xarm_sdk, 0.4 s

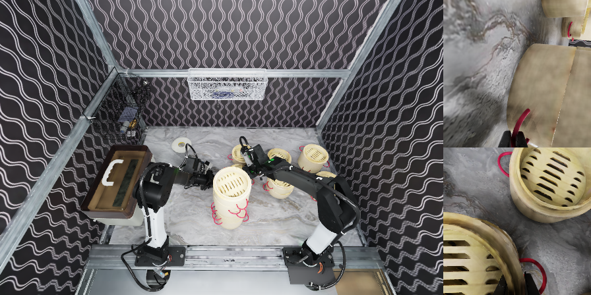R 367 -78 97, 47 22 -85, 46 -89 3, 15. L 332 64 27, 8 -88 -48, 7 -47 88, 6. Camera -115 57 895, 62 0 -79, 0 -100 0
right.set_servo_cartesian([367.4, -77.8, 97.5, 178.2, -31.2, 28.6])
right.set_gripper_position(137)
left.set_servo_cartesian([331.8, 64.4, 26.8, 118.5, 1.5, 6.1])
left.set_gripper_position(57)

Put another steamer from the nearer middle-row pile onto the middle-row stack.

right.set_servo_cartesian([367.3, -78.7, 97.1, 178.1, -30.5, 28.7])
right.set_gripper_position(362)
left.set_servo_cartesian([331.7, 64.3, 26.9, 118.5, 1.5, 6.0])
left.set_gripper_position(43)
